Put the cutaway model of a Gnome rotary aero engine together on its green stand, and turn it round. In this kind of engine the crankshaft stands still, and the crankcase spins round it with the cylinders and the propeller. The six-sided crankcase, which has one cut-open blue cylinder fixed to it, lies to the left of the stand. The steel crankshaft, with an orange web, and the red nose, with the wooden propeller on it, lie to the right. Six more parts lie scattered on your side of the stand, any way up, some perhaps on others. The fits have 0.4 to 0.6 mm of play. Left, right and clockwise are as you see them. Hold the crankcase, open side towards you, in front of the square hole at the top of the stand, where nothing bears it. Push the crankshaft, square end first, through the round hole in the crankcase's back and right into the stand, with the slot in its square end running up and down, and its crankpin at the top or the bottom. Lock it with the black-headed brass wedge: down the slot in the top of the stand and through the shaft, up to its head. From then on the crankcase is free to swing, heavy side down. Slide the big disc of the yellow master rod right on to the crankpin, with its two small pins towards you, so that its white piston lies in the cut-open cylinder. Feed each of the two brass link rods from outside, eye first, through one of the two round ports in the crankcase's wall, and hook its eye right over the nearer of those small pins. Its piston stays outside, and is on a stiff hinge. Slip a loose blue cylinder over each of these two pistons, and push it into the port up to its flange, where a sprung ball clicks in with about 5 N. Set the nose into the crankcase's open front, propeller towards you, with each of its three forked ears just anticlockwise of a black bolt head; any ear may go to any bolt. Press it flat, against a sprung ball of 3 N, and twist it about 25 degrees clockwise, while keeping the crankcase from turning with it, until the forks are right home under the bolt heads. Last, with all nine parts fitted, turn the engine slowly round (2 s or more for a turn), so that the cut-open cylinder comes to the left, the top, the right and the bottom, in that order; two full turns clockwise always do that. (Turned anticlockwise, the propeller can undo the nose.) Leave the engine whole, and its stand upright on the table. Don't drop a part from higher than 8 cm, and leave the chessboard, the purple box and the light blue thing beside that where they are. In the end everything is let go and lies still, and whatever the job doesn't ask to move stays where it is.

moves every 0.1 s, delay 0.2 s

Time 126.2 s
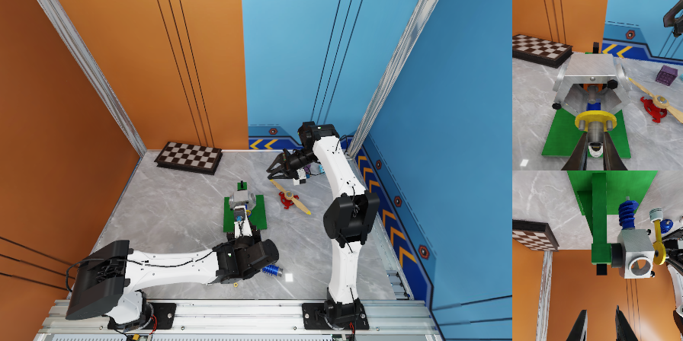C550 R509643362419559494507499400027 L487661331495530595599493508015

L501504505497502497490
L500505505497502497490
L501505502497503498490
L503505500497503498490
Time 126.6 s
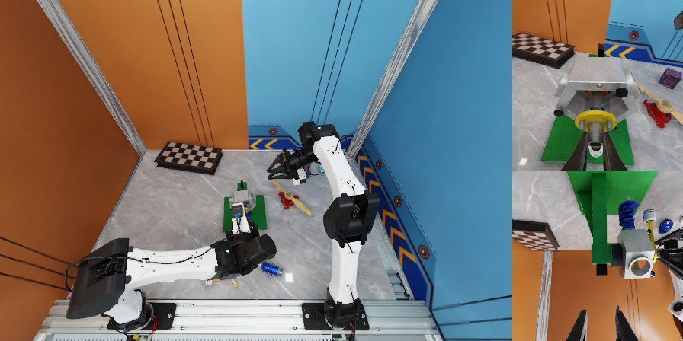C550 R509643362419559494507499400027 L486661334494530595599491509015

L505504498497504498490
L506504498497503498490
L505504498497503498490
L505504498497503498490
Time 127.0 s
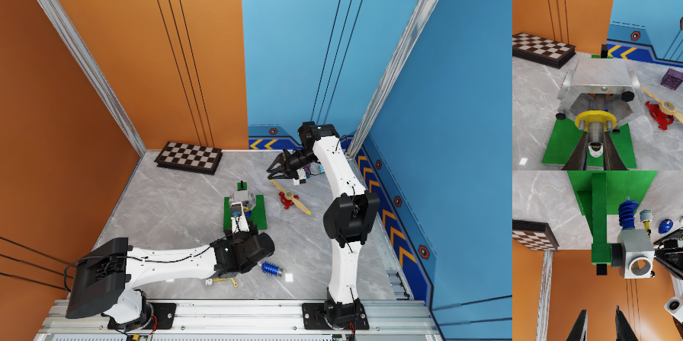C550 R509643362419559494507499400027 L485661335493530595599491510015

L504503498498503498490
L503502499
L502501499
hold
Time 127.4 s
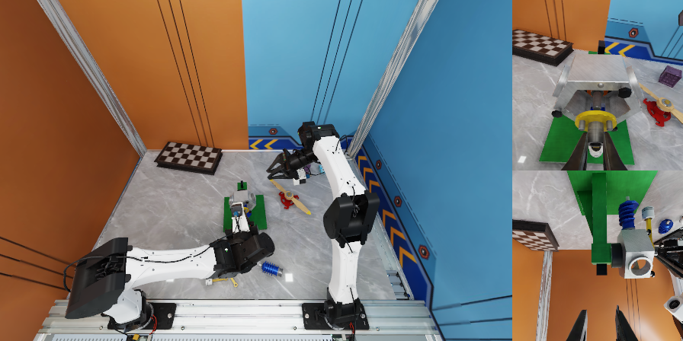C550 R509643362419559494507499400027 L486662334496532595599490508015

hold
hold
hold
hold
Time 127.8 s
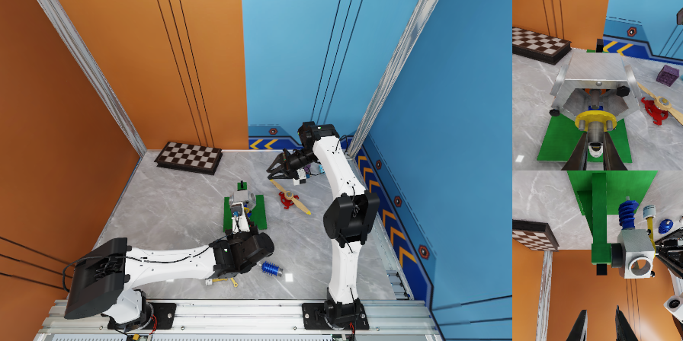C550 R509643362419559494507499400027 L486662334497533594599489507015

L499500502
L499500505500498500490
L498500508
L498500510500497500490
L499500510500497500490
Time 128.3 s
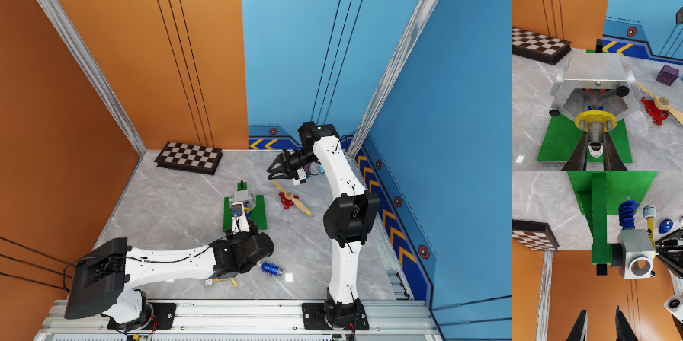C550 R509643362419559494507499400027 L486662334497533594599490507015

L502500509
L504500506
L504500505
L504501505
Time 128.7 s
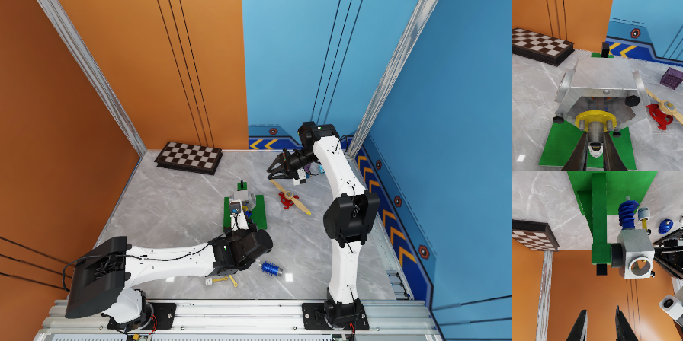C550 R509643362419559494507499400027 L485662336495533594599489509015

L504501505
L504501504
L504502503
L502504502
L501504501
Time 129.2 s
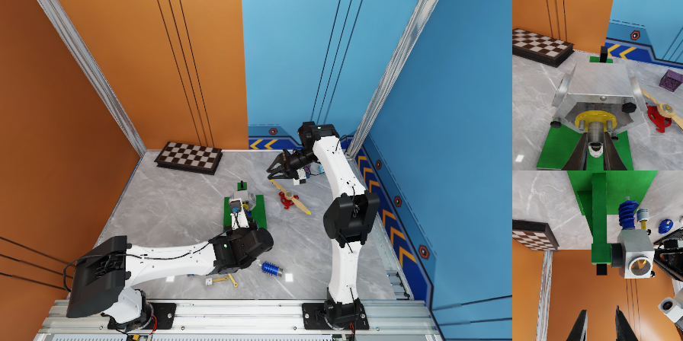C550 R509643362419559494507499400027 L486661337495532594599489509015

hold
hold
hold
hold
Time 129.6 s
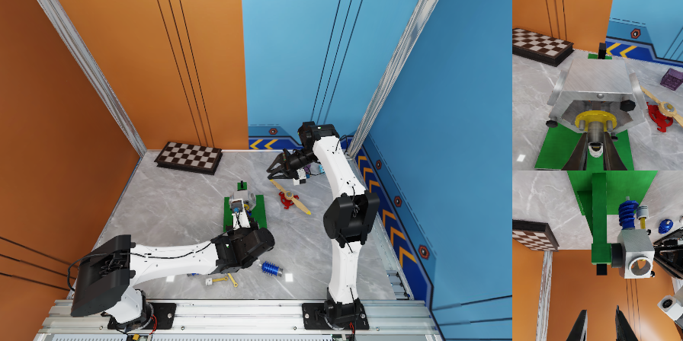C550 R509643362419559494507499400027 L486662338494533594599489510015

L499500501
L499500502500499500490
L499500502
L500500502
L499501501
L499501502
L501500502
L504499503500501499490
L502499503500502500490
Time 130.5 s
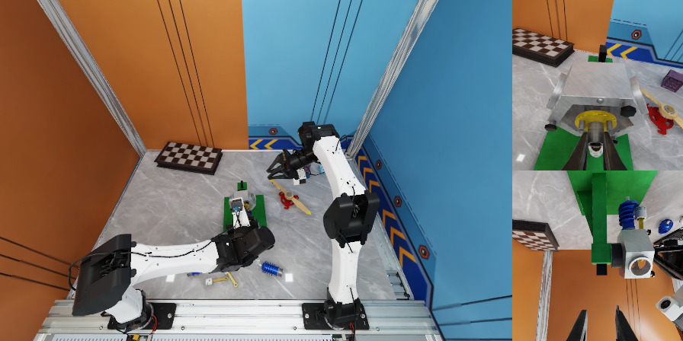C550 R509643362419559494507499400027 L486662338493533594599489511015

L500500503500504500490
L500499504501504499490
L500498505501503499490
L500497504
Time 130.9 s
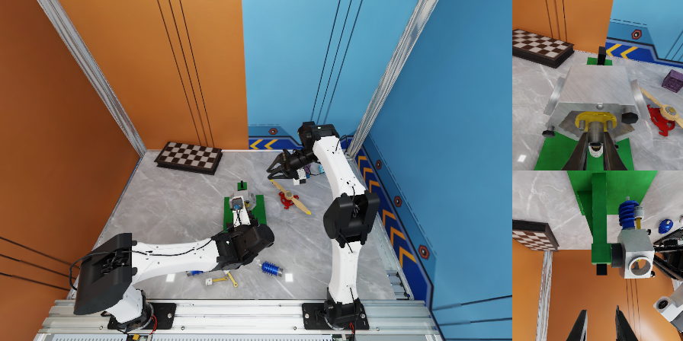C550 R509643362419559494507499400027 L486662340494532594599490510015

L499500503
L498502503
L498503502500502500490
L498501503500501499490
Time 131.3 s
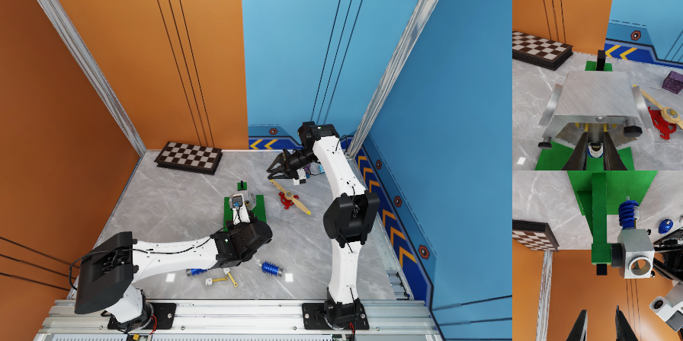C550 R509643362419559494507499400027 L486662342494532595599490509015

L498499504
L498497505499500498490
L498495505
L497496504500499499490
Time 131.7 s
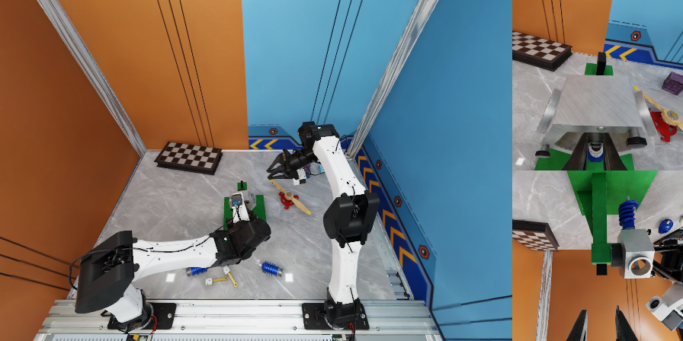C550 R509643362419559494507499400027 L485662343495532595599490509015

L496497504
L496497504
L496497504
L498498502501500499490
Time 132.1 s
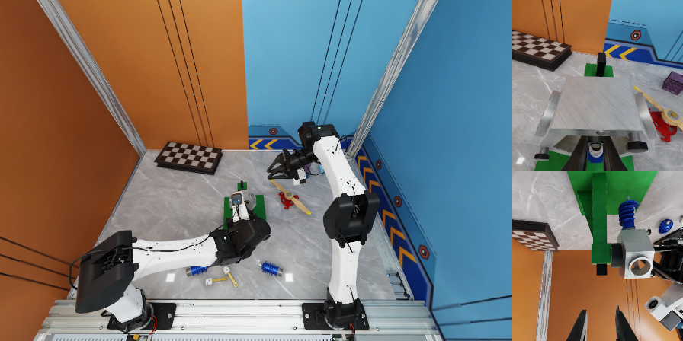C550 R509643362419559494507499400027 L485662344495533594599490509015

L500499499500501499490
L501499498
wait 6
L500500499500501499517
L499501498500501500517
L500500499500500500515
hold
L498500499
L498500499
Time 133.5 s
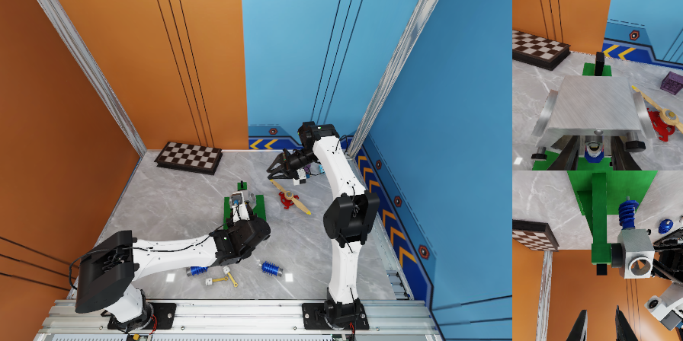C550 R509643362419559494507499400027 L486662344496533594599489508031

L497500498
L497500497
L497499495
L496499493500499502500
L494499490499498503500
L491500488499496503500
L492503477496499503500
L495504467493501502500
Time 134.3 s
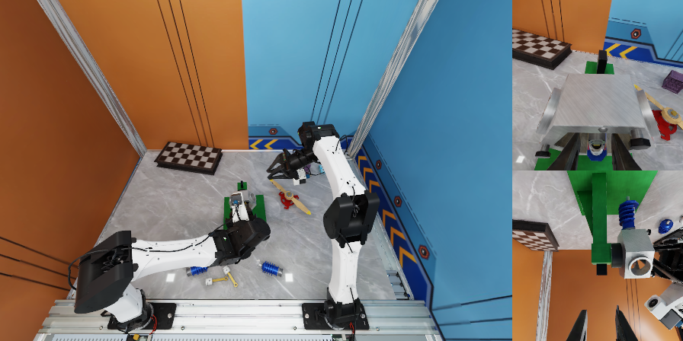C550 R509643362419559494507499400027 L485663343495534594599490509031

L494503460487503499500
L492504458481504496500
L487508465476502495500
L485512469474501495500
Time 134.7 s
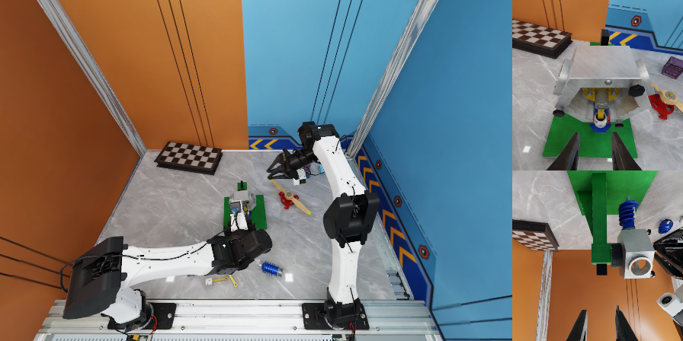C550 R509643362419559494507499400027 L485664333498541591599491506031

L483517472472499496500
L483521472471498497500
L483519473471497496500
L484517473471496496500
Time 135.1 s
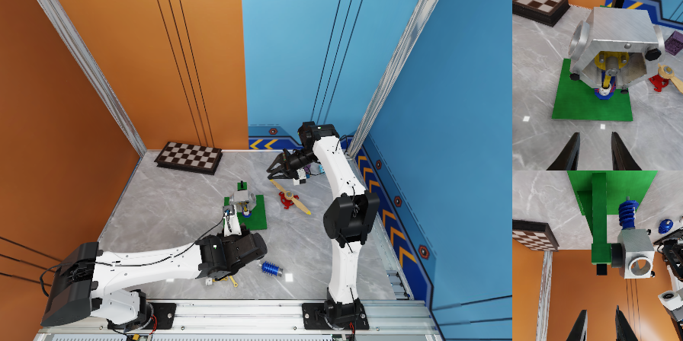C550 R509643362419559494507499400027 L482666324504561579599485507031

L485515472471495496500
L487513472471494496500
L487513472471493496500
L487512472471492496500
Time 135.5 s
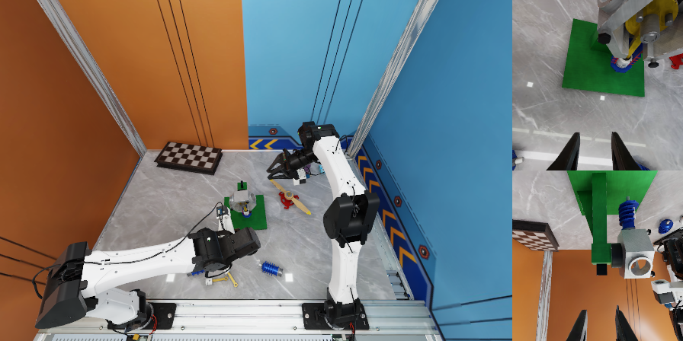C550 R509643362419559494507499400027 L478671318505580560597482515031

L487512472472491496500
L488510472472491496500
L488510472472490497500
L489509473473489497500
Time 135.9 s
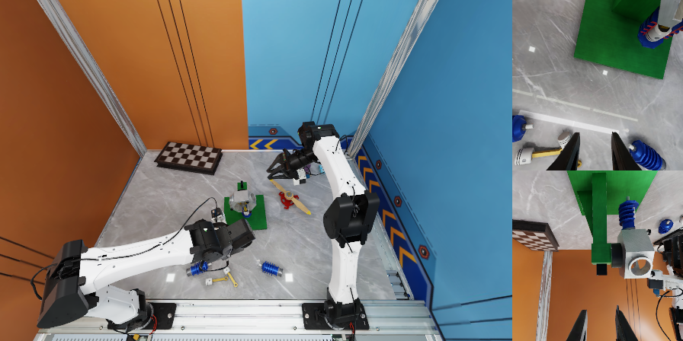C550 R509643362419559494507499400027 L476675312506592538594482528031

L489509473473489497500
L489510473473489498500
L491508478479492500500
L491509479480492501500
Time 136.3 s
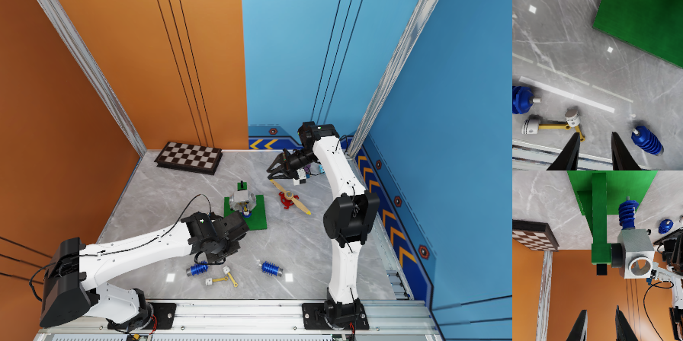C550 R509643362419559494507499400027 L473677307510598516590484542031

L492510479481492502500
L491511481481492502500
L491510483484494503500
L489511486486494504500
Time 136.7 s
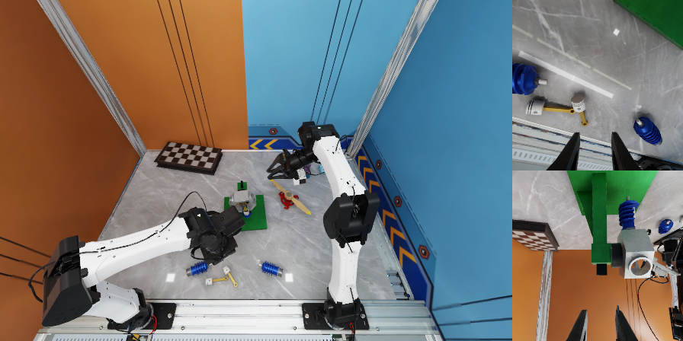C550 R509643362419559494507499400027 L472678303514599501585488551031

L487512487486494506500
L485515488486493507500
L484515488486494507500
L486513488489496506500
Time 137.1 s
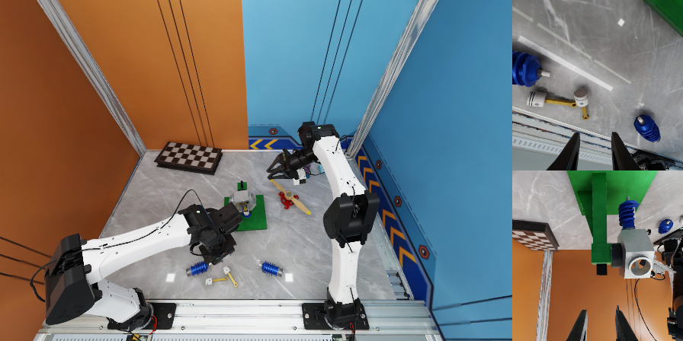C550 R509643362419559494507499400027 L472679302516599494582491556031

L488510487491497506500
L490509488492498506500
L490508488493498506500
L490508489493499506500
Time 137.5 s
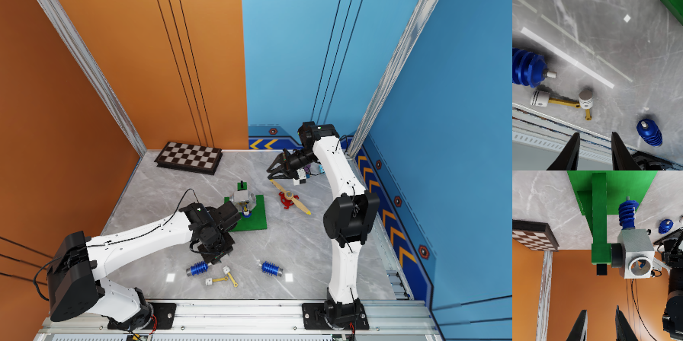C550 R509643362419559494507499400027 L471680302515598489580494559031

L490508489494499506500
L491508491494499506500
L493506493496499504500
L496502496498500502500
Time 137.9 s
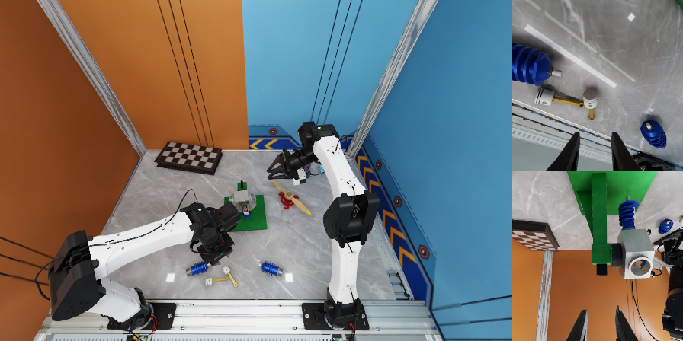C550 R509643362419559494507499400027 L469681301513598486580498560031

L499500498
hold
hold
hold
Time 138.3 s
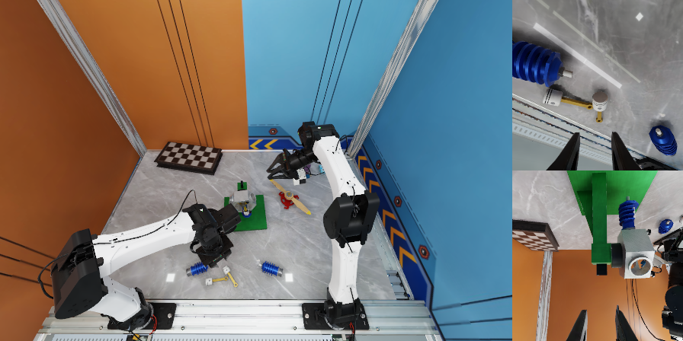C550 R509643362419559494507499400027 L468682299510598483580502561031

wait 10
L508505503502500497512
L516511505504500495512
L517522503504500495507
L514529500502500497500
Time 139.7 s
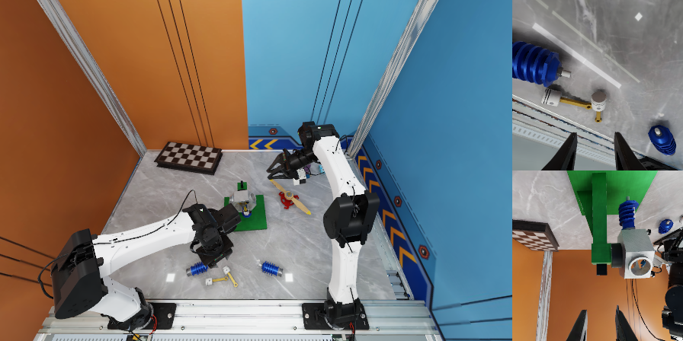C550 R509643362419559494507499400027 L469683300512598484580500561039

L510531499
L505527499500499500500
L502522499500499501500
L499518498499500501500
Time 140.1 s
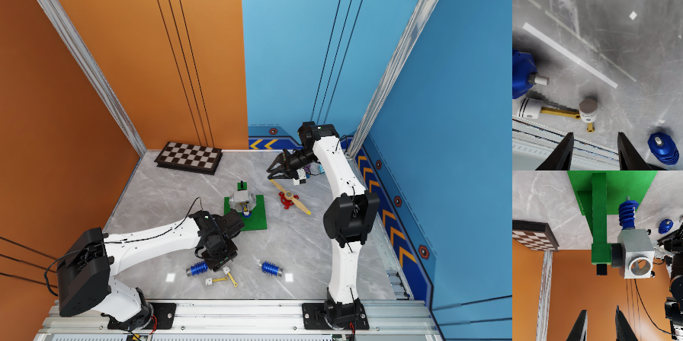C550 R509643362419559494507499400027 L472690299514598486580497560043

L498516498
L497515497498500502500
L497514496498500503500
L497514496498500503500
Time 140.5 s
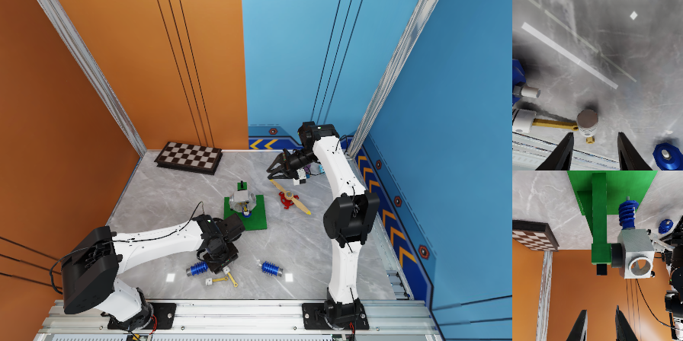C550 R509643362419559494507499400027 L472694299514598486580498560043

L496515495498500503500
L496513495498500503500
L497510497
L497507498
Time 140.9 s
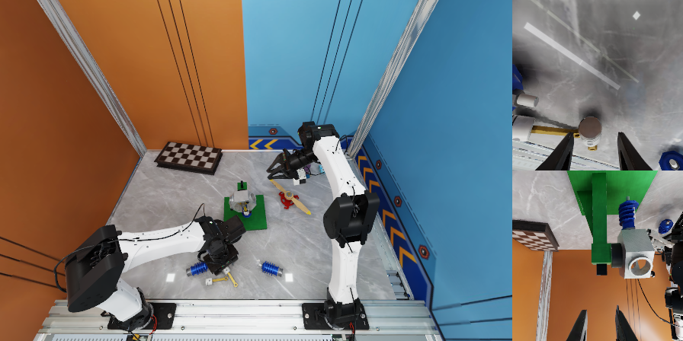C550 R509643362419559494507499400027 L471696298512598485580500560043

L497506498
L497506498
L497506498
L498506498
L498504499
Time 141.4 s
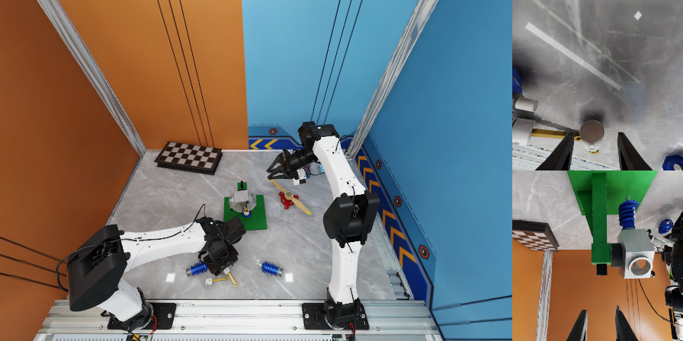C550 R509643362419559494507499400027 L471697298511598484580500560043

L499502500
hold
hold
hold
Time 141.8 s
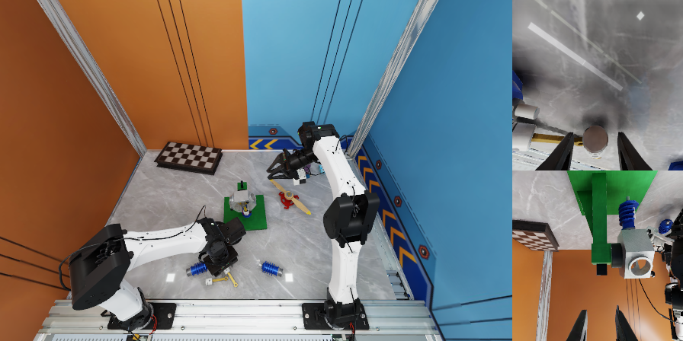C550 R509643362419559494507499400027 L470698297510598483580502560043

L500500500500500500460
L500500500500500500460
L500500500500500500478
L500500500500500500480
L500500500500500500480
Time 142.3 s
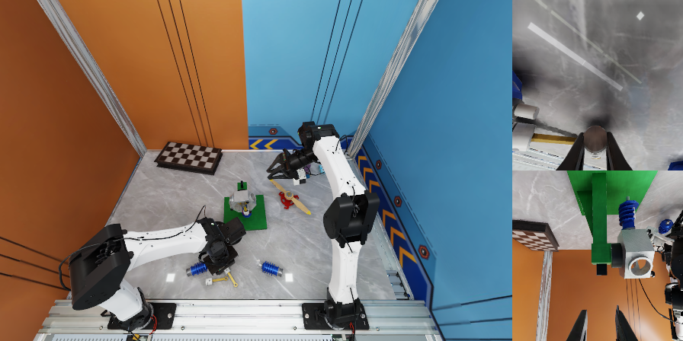C550 R509643362419559494507499400027 L470698297510598483580502560021

L500500500500500500480
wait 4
R498501497503497499500 L500489500
R497502495507495499500 L500479500
R497504491513492497500 L498466508507501497490
R497504488519489496500 L497455517514502493490
R497496490519490496500 L497459516514502492490
R496491490524489496500 L495463520517503492490
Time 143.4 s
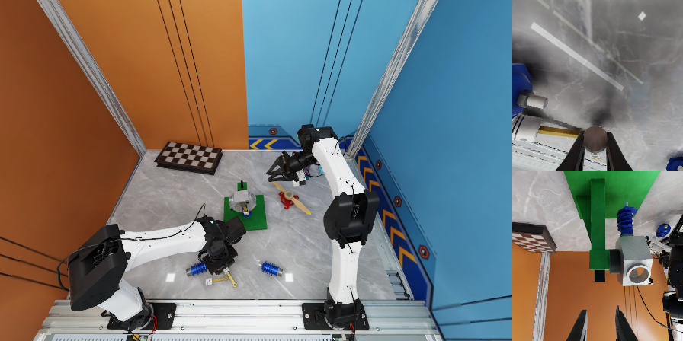C550 R509646361420560492510500401027 L470695297510598484580501560021

R497494490526488496500 L492470524519503493490
R497499487527486495500 L490471528523503492490
R497499489529485495500 L490469530526503491490
R497499491530484494500 L491467532528503491490
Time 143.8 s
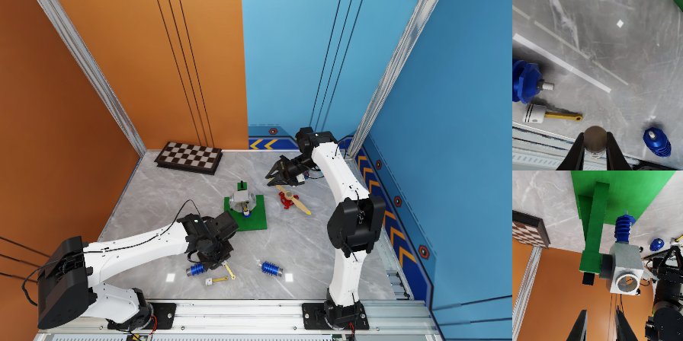C550 R508647357423563494520515403027 L469685301518598498581486558021

R497500491531484494500 L493467535529502491490
R497500491531484494500 L494467536530501492490
R498499491532484494500 L494466536531500492490
R498498493532484494500 L494464537531499492490
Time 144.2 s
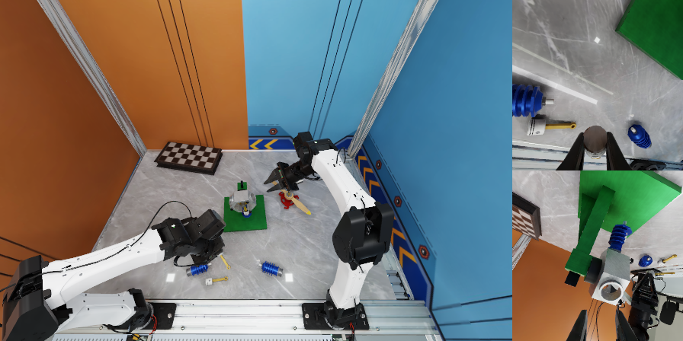C550 R507649352426567497534534413027 L465678307526595519580468551021

R498498494532485494500 L494462538532498492490
R497499494532485494500 L494460540532497492490
R497500494532485494500 L494458539533496492490
R497499495532484494500 L494456540533494492490
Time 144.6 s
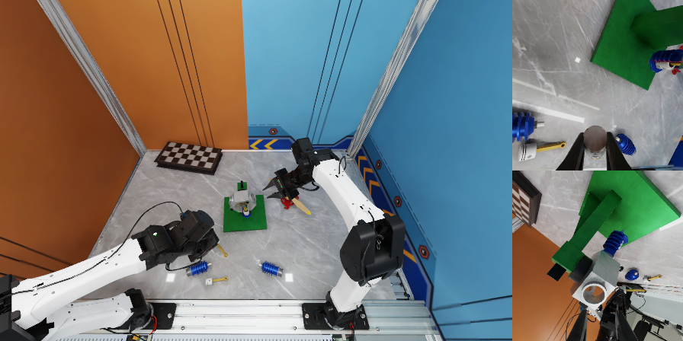C550 R506651347429571503548551428027 L462671315531586541577452541021

R497498496533484494500 L494454540533493492490
R496498496533485494500 L493452540533492492490
R496497496533485493500 L492450540533491492490
R496496496533485493500 L491447539533490492490
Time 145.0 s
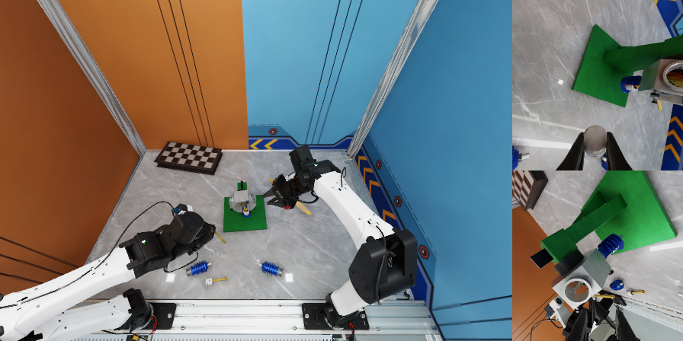C550 R506654343432573509560562450027 L460665323533571562573439531021

R496496498533485493500 L491445538533488491490
R497497497533486494500 L490444537533487491490
R497497498533486494500 L489443536533486490490
R496497498533486494500 L496448534532486490490
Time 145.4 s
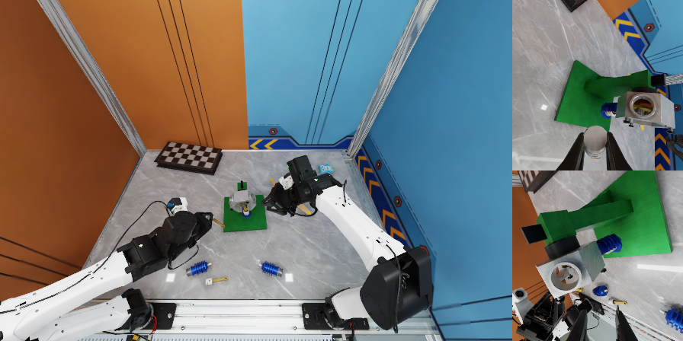C550 R505656338434574517569568475027 L458658332530554579569431521021

R495495500533487493500 L503454531530487490490
R495495503533487493500 L505463522523490492490
R496494506534487493500 L501466514517493493490
R496494509534488493500 L498465507513495493490
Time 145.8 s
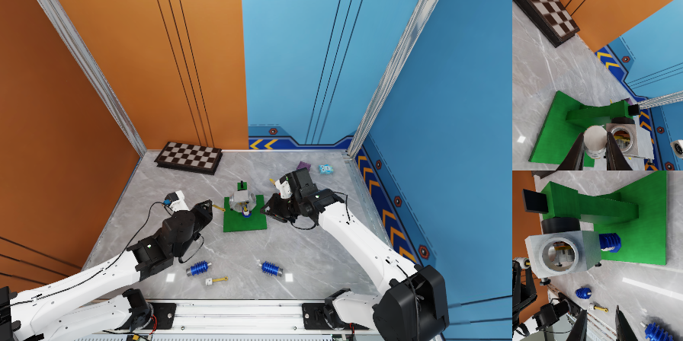C550 R504658334436573524575566500027 L457652340522534591565425512021

R496494510534488493500 L497469505511496494490
R495492510534488494500 L498473504509497495490
R495492511534488494500 L498475503508498495490
R494491511535489493500 L499478502507499496490
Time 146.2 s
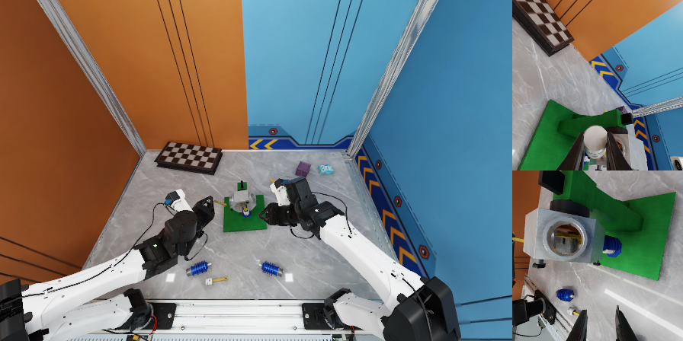C550 R504661332437571533578558525027 L457649342520527594563423510021

R494490511535489493500 L500482501505499496490
R494489511535489493500 L500487501504500497490
R494488512535490494500 L501493501
R494488512535491494500 L501496500
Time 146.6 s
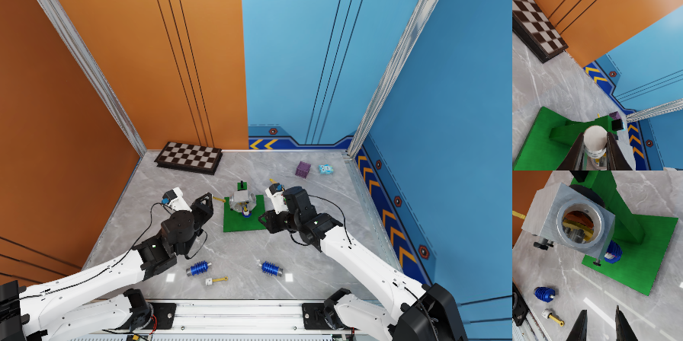C550 R503664332438567541577543547027 L457645343519522596561421506021

R493487511536491494500 L501498500
R494485511536492494500
R493484512536492494500
R493483512536493494500
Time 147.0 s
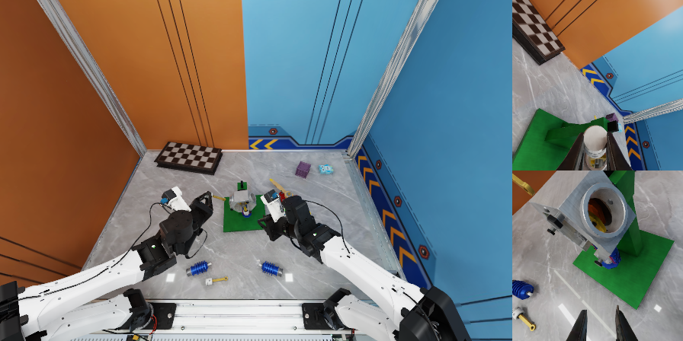C550 R502667332438561550574523564027 L457643343519520596560420505021

R493483511537493494500
R494482510537494494500
R494481510537495494500 L502501500
R494479511537496495500 L502501499
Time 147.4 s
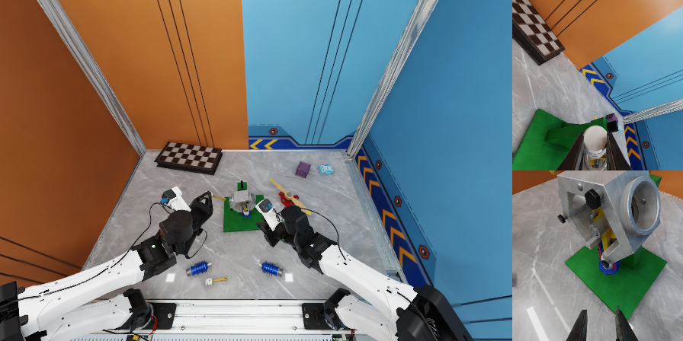C550 R500670331437553557567499574027 L457643343519520596560420505021

R494479510537496495500
R494482510536497494500
R494482508536498494500
R496478508529500498500
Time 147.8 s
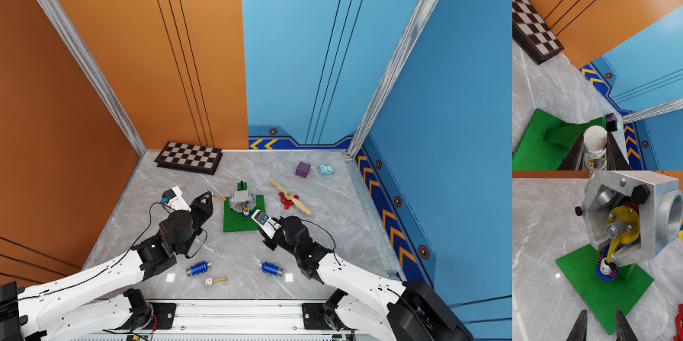C550 R499672331437543565560474576027 L457643343519519596559420504021

R497473509522501501500
R499469509516502504500
R498474507512502505500
R499479505510502505500
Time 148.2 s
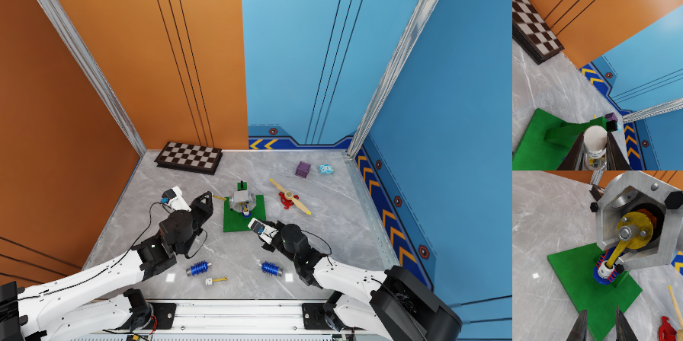C550 R498673331437534570555455571027 L457643343520520596560420504021

R499480505508502505500
R499485503506501504500
R500490502504501502500
R500494500503500502500
